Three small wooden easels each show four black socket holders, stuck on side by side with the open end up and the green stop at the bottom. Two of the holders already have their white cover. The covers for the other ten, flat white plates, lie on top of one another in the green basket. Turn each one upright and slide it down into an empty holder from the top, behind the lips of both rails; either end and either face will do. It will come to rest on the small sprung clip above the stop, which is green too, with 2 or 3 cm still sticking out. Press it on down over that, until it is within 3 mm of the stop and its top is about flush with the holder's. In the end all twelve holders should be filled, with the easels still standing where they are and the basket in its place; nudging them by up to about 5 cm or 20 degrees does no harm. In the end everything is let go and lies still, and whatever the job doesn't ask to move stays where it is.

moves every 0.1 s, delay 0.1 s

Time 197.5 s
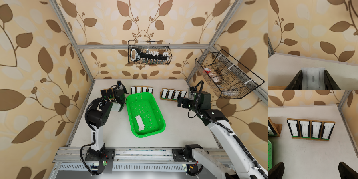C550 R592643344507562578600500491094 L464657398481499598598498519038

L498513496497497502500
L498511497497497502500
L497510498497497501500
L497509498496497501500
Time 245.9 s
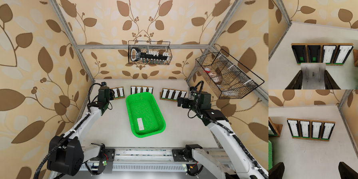C550 R592643344507562578600500491094 L442650366481552583598501521038

hold
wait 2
L497493513505500501500
L494486527511500502500
L494487526510500502500
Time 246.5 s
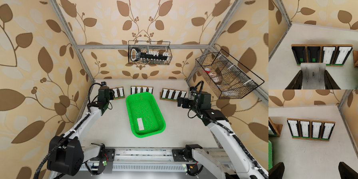C550 R592643344507562578600500491094 L441648367481550585598501521038

L494486533512501502500
L494481538515502502500
L493476542517502503500
L493472545519502503500
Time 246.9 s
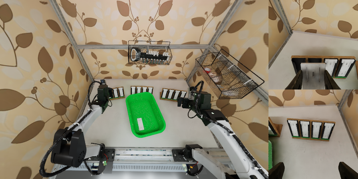C550 R592643344507562578600500491094 L439647376480541589598500522038

L494468544520502503500
L495468541519502503500
L496473532516502502500
L498484525513502502500
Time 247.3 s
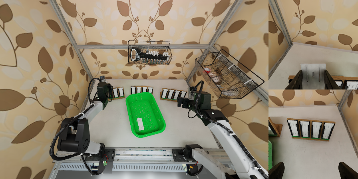C550 R592643344507562578600500491094 L436642387480527594598500521038

L498493520510501501500
L499500518508501501500
L499502515506501501500
L499504510504501501500
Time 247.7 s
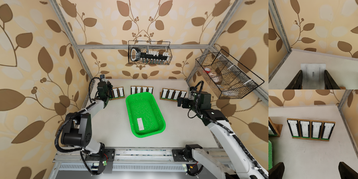C550 R592643344507562578600500491094 L435641392480519596598499521038

L499505507503501501500
L499509506
L499515505
L499520504
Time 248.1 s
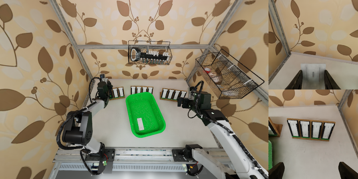C550 R592643344507562578600500491094 L435640393480514597598498520038

L499519503
L499515503
L499511503
L500511503
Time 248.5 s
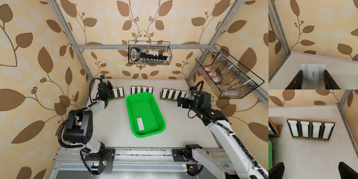C550 R592643344507562578600500491094 L435642394480514597598499520038

L500511502
L500508501
L500503500
hold
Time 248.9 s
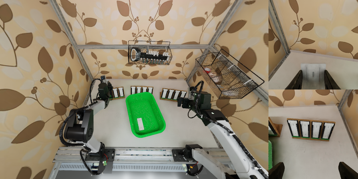C550 R592643344507562578600500491094 L435645394481516597598499520038

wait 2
L500504501
L500508501
L500512502
L499514502
L499513501
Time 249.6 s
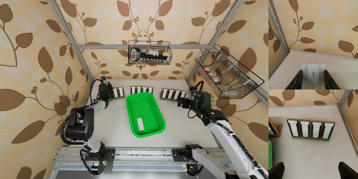C550 R592643344507562578600500491094 L435647394481516597598499520038

L500512500
L499515496
L500518493
L500514493
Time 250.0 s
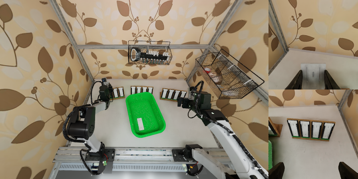C550 R592643344507562578600500491094 L436652394482516597598499518038

L500512494
L500512495
L500516494
L500518495
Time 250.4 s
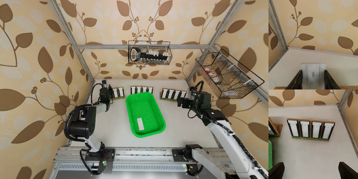C550 R592643344507562578600500491094 L436654392483514598598499518038

L500516495
L499511496
L499509496
L499511496
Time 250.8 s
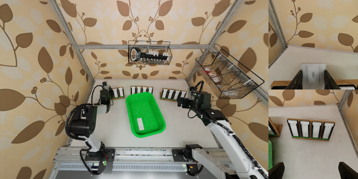C550 R592643344507562578600500491094 L436658391483514598598499517038

L499513496
L499513496497498500500
L499513497497497500500
L499513497496497500500
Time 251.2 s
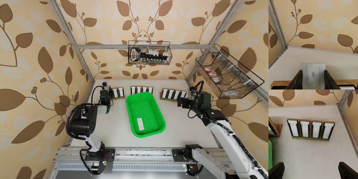C550 R592643344507562578600500491094 L436658391483512598599498517038

L498513497496497500500
L497513497496497500500
L498513497496497500500
L497513498495497500500
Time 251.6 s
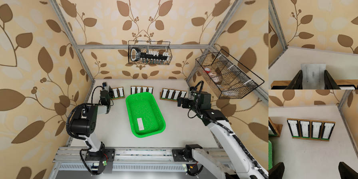C550 R592643344507562578600500491094 L436658390483511598598498518038

L497512498495498500500
L498511498496499500500
L499505499
hold
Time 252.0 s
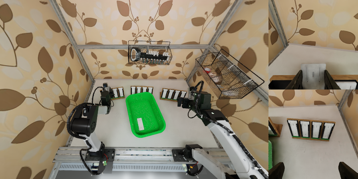C550 R592643344507562578600500491094 L436661390481515597598499519038

L500498501
L500498501
L500497501
L500497501
L500497501
L500497501
L500497501
L500497501
L500497501
L500497501
L500497501
L500497501
L500497501
L500497501
L500497501501500500515
L500497500501500500515
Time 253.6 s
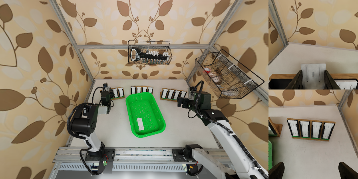C550 R592643344507562578600500491094 L436662390481516597598499519040

L500496501501500500510
L501494501
L501494501
L501494501
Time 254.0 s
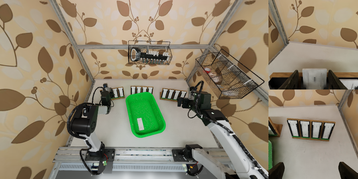C550 R592643344507562578600500491094 L436663389481518597598500520052

L501479503494500499500
L501465506486499498500
L501460505486499498500
L500469500488498498500
L499503493487499499471
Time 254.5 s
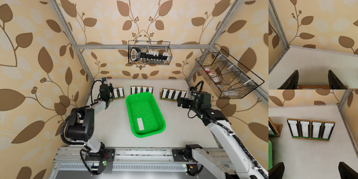C550 R592643344507562578600500491094 L436647393480520596598499520052

L499525492486499499471
L500524493490500499484
L500514495494500499500
L500509497497500499500
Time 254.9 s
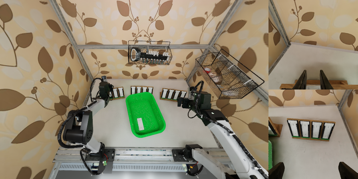C550 R592643344507562578600500491094 L436649392480529593598501521024

L500507497
L500515503
L499525508
L499532506
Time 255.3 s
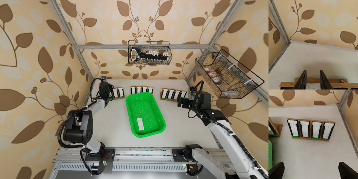C550 R592643344507562578600500491094 L436650392480531593598500521024

L499536503
L501531496
L502523495
L502515497
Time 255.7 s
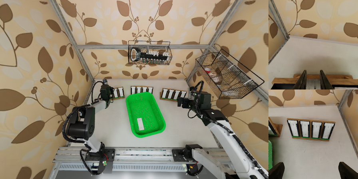C550 R592643344507562578600500491094 L435660392479533592598501522024

L503520497
L503524496
L503527494
L503528494496500500500
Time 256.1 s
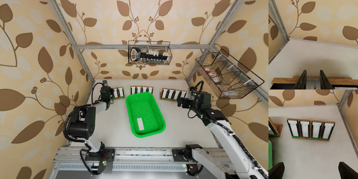C550 R592643344507562578600500491094 L435660392479528594598499522024

L503529494495500501500
L503525494496500501500
L502524494
L502524494
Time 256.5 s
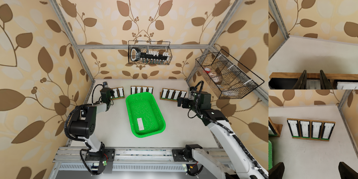C550 R592643344507562578600500491094 L435664390479530593598500522024

L502523494
L502522495497500501500
L502522495496500501500
L502522495495500501500
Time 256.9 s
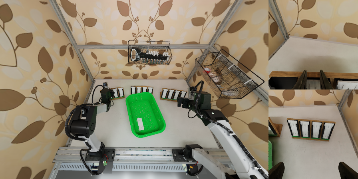C550 R592643344507562578600500491094 L435664390479527594598499522024

L502522495495500501500
L502522495495500501500
L502522495494500501500
L502521495493500501500
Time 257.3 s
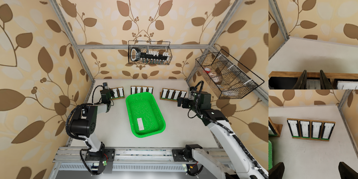C550 R592643344507562578600500491094 L435664390479526594597499522024

L502521495493501501500
L502521495493501500500
L502520495492501500500
L502520495492501500500
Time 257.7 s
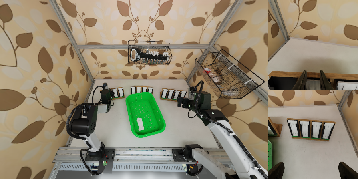C550 R592643344507562578600500491094 L435664390478524594597499523024

L502521495492501500500
L501507496492501500500
L501493497492501500500
L508476492489501500500
L515460486487502499500
L525459478487502498500
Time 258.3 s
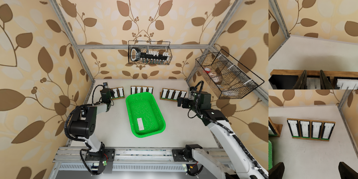C550 R592643344507562578600500491094 L436664389478533592597501523024

L530459474490501497500
L531463471492499496500
L520467479496498497500
L518466480496497496500
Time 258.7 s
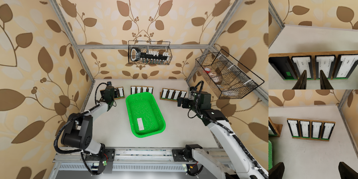C550 R592643344507562578600500491094 L447662380482550585598504518024

L520461479497496496500
L527457476497496495500
L522455482501497495500
L519459480500496495500
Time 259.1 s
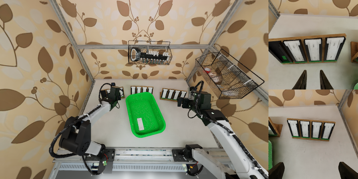C550 R592643344507562578600500491094 L456662371483561577598506516024

L519462478498495495500
L524461474496495494500
L521460480500497494500
L519464479498496494509
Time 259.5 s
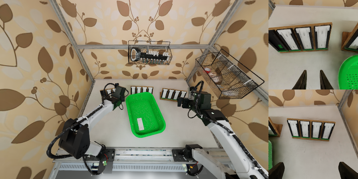C550 R592643344507562578600500491094 L464659364484570570599507516024

L519467475496495494509
L526465473495496494505
L521469480497496495500
L518477478495495496505
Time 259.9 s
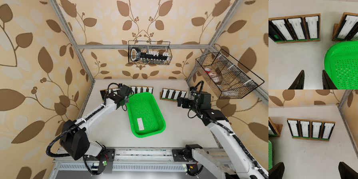C550 R592643344507562578600500491094 L473654356487576564599505515032

L519481475493495496505
L526478472492496495500
L521477478495496495500
L520479477494496494505
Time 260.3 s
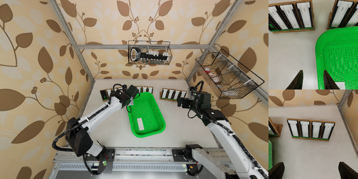C550 R592643344507562578600500491094 L481653348486582555599506516036

L522482473491496494505
L530481469489497493500
L524482475492497493500
L522487473491497494505
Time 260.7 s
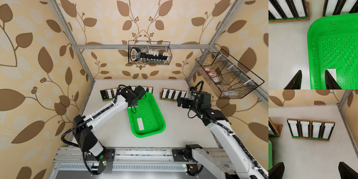C550 R592643344507562578600500491094 L490651340487588546599506516041

L522491471489497494505
L530492467488497493500
L524491473491498493500
L521497474490497493505
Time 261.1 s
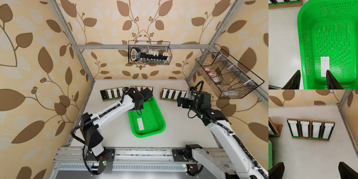C550 R592643344507562578600500491094 L499652332489593535599506516045

L520503475490497494505
L526508473488497493500
L523504478491498493500
L519509483493498493505
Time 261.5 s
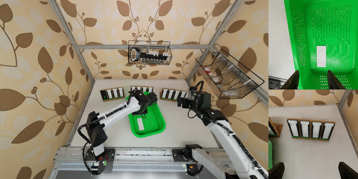C550 R592643344507562578600500491094 L505658325489596524599507516050

L515513488495497493505
L514520489495497493500
L515520490495498494500
L515516495497499493500
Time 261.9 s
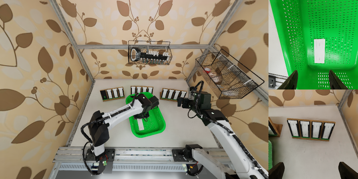C550 R592643344507562578600500491094 L507666320490598516598508517054

L513511499499499493500
L510508500500499493500
L509505501500499494500
L508502502501499494500
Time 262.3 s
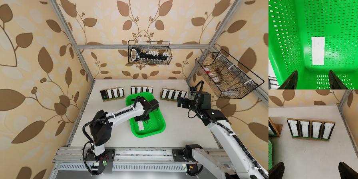C550 R592643344507562578600500491094 L509672318491599513598507516054

L508501502501499495500
L507501501501499495500
L507501501500499495500
L506501501500499495500
